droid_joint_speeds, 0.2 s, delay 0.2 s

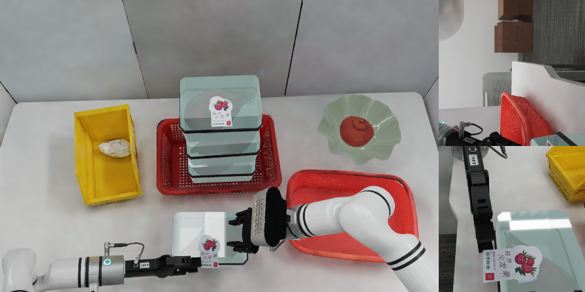R joints 14 108 -111 -105 -124 -73 128, 271 -25 122, 14 61 -78, 99 -10 10, 38. L joints -4 -118 75 46 92 97 38, 206 63 114, 11 -97 -22, -3 22 -97, 30. Camera -3 3 967, 50 0 -87, 0 -100 -1

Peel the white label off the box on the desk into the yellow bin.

[-0.01, -0.01, -0.01, 0.03, 0.01, 0.03, -0.03, 0.40, 0.02, 0.08, 0.47, -0.01, -0.39, -0.26, 0.03, 1.00]
